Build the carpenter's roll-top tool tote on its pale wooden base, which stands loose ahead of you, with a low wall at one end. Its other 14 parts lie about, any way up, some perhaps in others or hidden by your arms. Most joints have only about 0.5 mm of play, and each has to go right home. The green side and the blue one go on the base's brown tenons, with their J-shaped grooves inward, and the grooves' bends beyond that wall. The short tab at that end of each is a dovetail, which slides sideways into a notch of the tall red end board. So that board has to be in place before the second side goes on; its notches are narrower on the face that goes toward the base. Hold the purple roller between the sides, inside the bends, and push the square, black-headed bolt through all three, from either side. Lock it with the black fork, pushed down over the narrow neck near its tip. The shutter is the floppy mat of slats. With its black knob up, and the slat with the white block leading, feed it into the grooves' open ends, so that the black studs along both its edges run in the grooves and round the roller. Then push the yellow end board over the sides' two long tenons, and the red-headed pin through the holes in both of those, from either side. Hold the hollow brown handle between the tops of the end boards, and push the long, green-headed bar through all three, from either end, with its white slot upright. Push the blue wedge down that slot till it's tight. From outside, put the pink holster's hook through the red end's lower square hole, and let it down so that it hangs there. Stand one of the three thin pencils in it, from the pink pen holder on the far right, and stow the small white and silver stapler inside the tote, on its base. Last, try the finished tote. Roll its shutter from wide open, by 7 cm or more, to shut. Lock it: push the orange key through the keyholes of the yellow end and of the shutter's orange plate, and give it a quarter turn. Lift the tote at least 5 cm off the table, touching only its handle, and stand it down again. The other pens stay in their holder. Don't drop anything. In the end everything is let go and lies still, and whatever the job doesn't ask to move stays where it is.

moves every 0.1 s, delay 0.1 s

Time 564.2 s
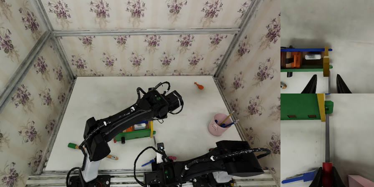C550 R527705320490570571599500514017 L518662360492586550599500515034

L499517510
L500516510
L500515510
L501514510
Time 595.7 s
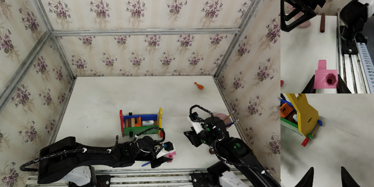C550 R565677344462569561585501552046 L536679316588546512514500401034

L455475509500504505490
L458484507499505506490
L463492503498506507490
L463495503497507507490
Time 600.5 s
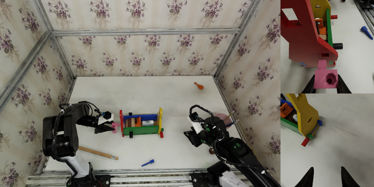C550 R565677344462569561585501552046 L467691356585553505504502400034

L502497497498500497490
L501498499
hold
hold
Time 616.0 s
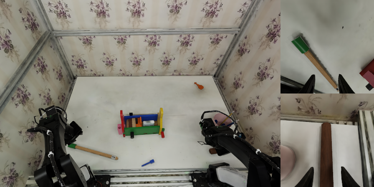C550 R620700330571570507511499401047 L420688340508597522564478574040

L468506493488476504500
L468507493489476504500
L476503495492482504500
L479504496493484504500
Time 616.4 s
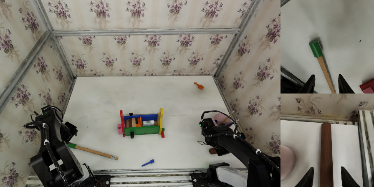C550 R620700330571570507511499401047 L411692338503600509543491590040

L481504497494485504500
L480506497494485504500
L483506498496488504500
L486505500498492505500
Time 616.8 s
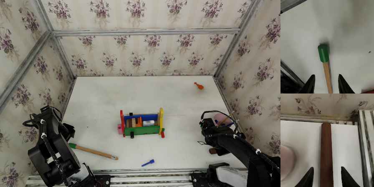C550 R620700330571570507511499401047 L408695337502600502533497594040

L489504501499494504500
L491506501499495504500
L493508499499496503500
L494510498498496503500
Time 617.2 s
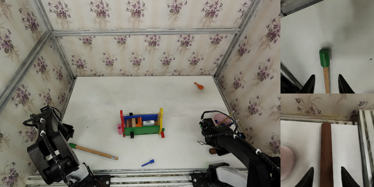C550 R620700330571570507511499401047 L406696338500600502528498596040

L495508497498497502500
L495505497498498502500
L496502498
L496501497
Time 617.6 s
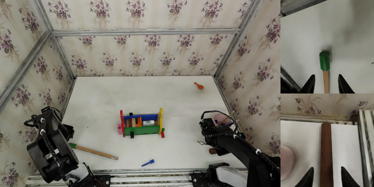C550 R620700330571570507511499401047 L405698338499600501526499596040

L497501497
L497501497
L498501497
L498501498
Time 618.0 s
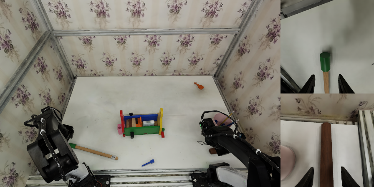C550 R620700330571570507511499401047 L405698337498600501526500597040

L499501498
hold
hold
hold
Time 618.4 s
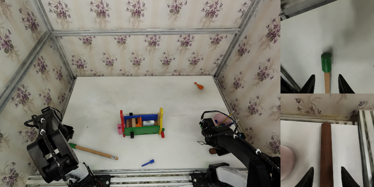C550 R620700330571570507511499401047 L404699337497600500526501597040

hold
R504508501 L499509501
R509516503501499500500 L498518501
R511522503 L497524501
R512522504 L496524503
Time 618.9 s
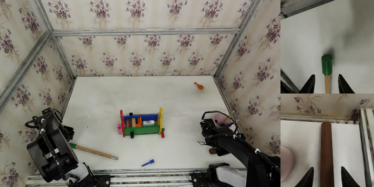C550 R621702330571570507510500400047 L404702336498600499525501597040

R511519508501496500500 L496521505
R510517510501496500500 L496519506503501501500
R509515509501496500500 L496517506503501501500
R507513509501497500500 L496514505
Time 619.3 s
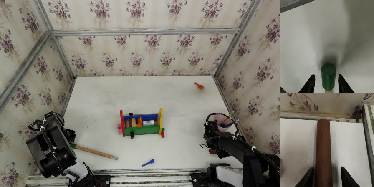C550 R625710330570571506510499401047 L404710336498600499524502597040

R505508508502497500500 L497508506
R503504507 L498504505
R502501505 L499501504
R501501502 L500501503
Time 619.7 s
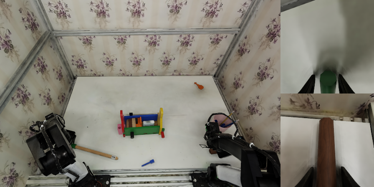C550 R626711331570571508512499401047 L403712337497600500524501597040

L501501502
L501501501
L502501501
hold
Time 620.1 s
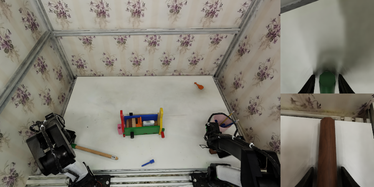C550 R626712331570571509513499401047 L403712337497600500524501597040

R500499500500500500469 L502500501500501499470
R500499500500501500469 L501500501500500499470
R500500500500501500483 L501500501500500500485
R500500500500501500488 L501500501500500500488
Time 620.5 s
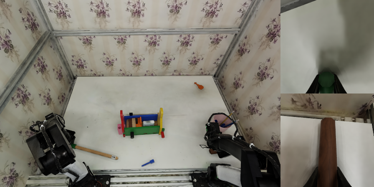C550 R626712332570571509513500401029 L403712337497600500525500597024

R500499500500501500488 L501500501500500500487
R500499500500500500488 L501500500500500500487
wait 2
R501492501 L500493500
R501485501 L500486500
R501478501 L500478500
R501473502 L499471501
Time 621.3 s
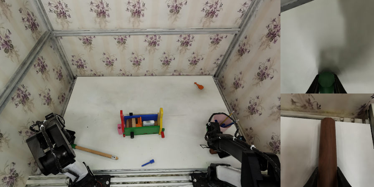C550 R626710331570571509513500401029 L403712337498600500525501597024

R500480500 L499474501
R500489498 L500480500
R500496497 L501487498
R500497499 L500490499
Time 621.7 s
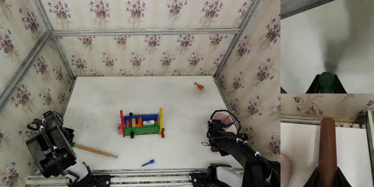C550 R626705332570571510513501401029 L403707337498600500525501597024

R500497501 L499490501
R500496502 L499490502
R501496502 L499491502
R501497502 L499493502
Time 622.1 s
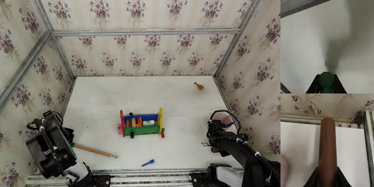C550 R626705331570571508513499401029 L403706337498600500525501597024

R501498502 L499497500
R500498501
R500498501
hold
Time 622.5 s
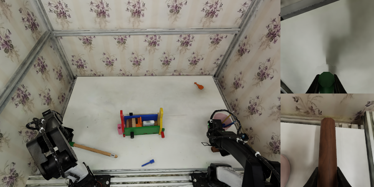C550 R626704332570571509513500401029 L403705337497600500525500597024

hold
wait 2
R502490500500499500490 L500491500
R504480501500497500490 L500481500500499500490
R508465503500490500490 L499467502500496499490
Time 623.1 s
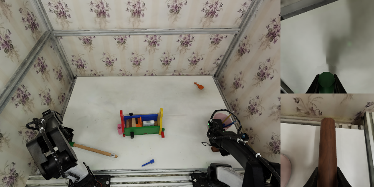C550 R627703332570571510513501401029 L403704337497600500525500597024

R511457503498483500490 L500459502500494499490
R509453503495477500490 L502455503499490498490
R506453506493471500490 L506454502498488496490
R499454511492468501490 L507456505497486495490
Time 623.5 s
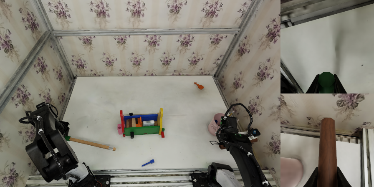C550 R632684332570568523525506403029 L400688341495600503518498598024

R495456513492466501490 L509459509496485494490
R490458517493465501490 L510468517495484493490
R487460518494465501490 L511476523494483492490
R483461519496465501490 L511488526494485492490
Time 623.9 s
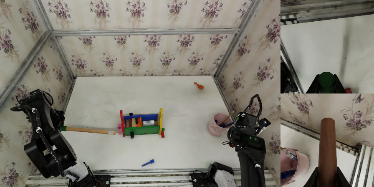C550 R632668334562569537550502413029 L401673348496600504504496600024

R480462520497465501490 L510495527495488494490
R477464521498465501490 L509502522495491495490
R474466522498465502490 L508504520496494496490
R472468522499466502490 L506505512497496497490
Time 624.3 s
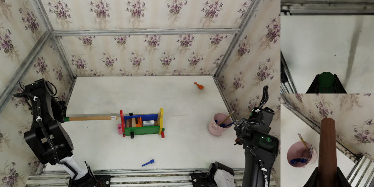C550 R627655338550570551572499431029 L403671357500600503496497600024

R470468522500466502490 L504505505497497497490
R466470522501466501490 L503506501497498498490
R464471522501466501490 L502505500497499498490
R462473521501467501490 L502506501498499498490
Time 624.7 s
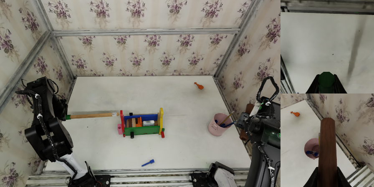C550 R620644342534571562588498453029 L403671358500600502494498600024

R460474521501467502490 L502506501
R458477520502467502490 L501505501
R457478519502468502490 L501504501
R454480519502468502490 L501502501
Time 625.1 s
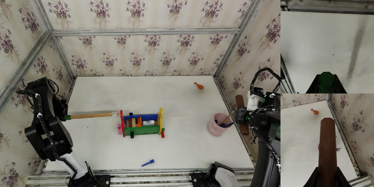C550 R610636346516572568598498480029 L403672358501600500493500600024

R453480519503468502490
R452482518503469503490
R451484517503470503490
R449485517503470503490
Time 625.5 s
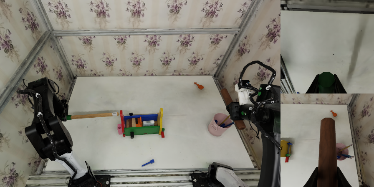C550 R599632349498572569600498505029 L404672358502600500493500600024

R448487516503470503490
R447489516503470503490
R447490516503471503490
R460492513503478503490
